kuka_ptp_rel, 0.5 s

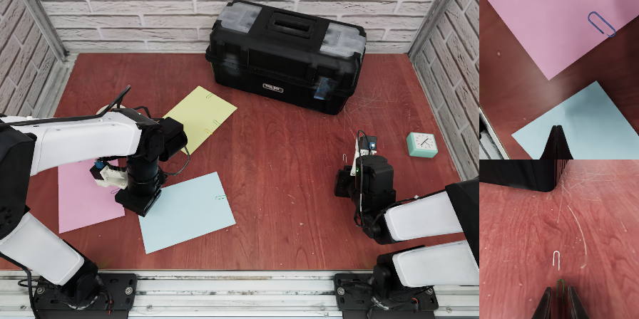R joints 13 79 4 39 15 11, 284 -286 22, 82 -9 -56, -11 -99 0, 19. L joints -32 93 51 -63 -7 -103, 172 212 38, -17 22 -96, 91 -34 -24, 0. Camera -118 -6 707, 53 0 -85, 0 -100 0

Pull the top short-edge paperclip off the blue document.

R: PTP_REL {A1 4.01, A2 -12.07, A3 3.32, A4 -15.96, A5 2.49, A6 1.57}
R: GRIP(16.8)
